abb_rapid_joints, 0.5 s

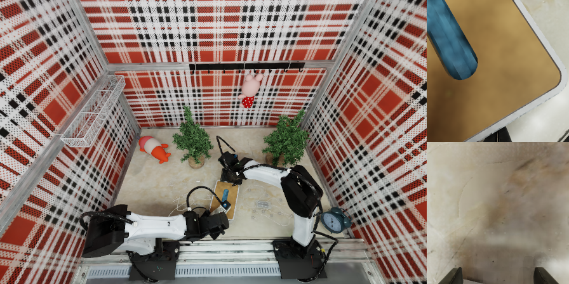R joints 43 111 75 -35 7 51, 326 -32 45, 32 12 -94, -13 -98 -17, 56. L joints -78 75 34 -22 -18 -27, 109 35 58, 40 -37 -84, -72 -69 -3, 0. Camera -121 55 879, 65 0 -76, -1 -100 0
T_ROB_R: MoveAbsJ [42.8,111.0,74.8,-35.2,7.2,50.7], vmax, fine, tool0;
T_ROB_R: g_MoveTo 55.5;
T_ROB_L: MoveAbsJ [-78.5,74.8,34.3,-21.6,-18.2,-27.3], vmax, fine, tool0;
T_ROB_L: g_MoveTo 0.0;

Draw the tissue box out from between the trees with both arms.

T_ROB_R: MoveAbsJ [40.7,111.9,80.0,-39.1,6.9,48.6], vmax, fine, tool0;
T_ROB_L: MoveAbsJ [-83.5,69.9,37.4,-31.6,-20.3,-32.2], vmax, fine, tool0;
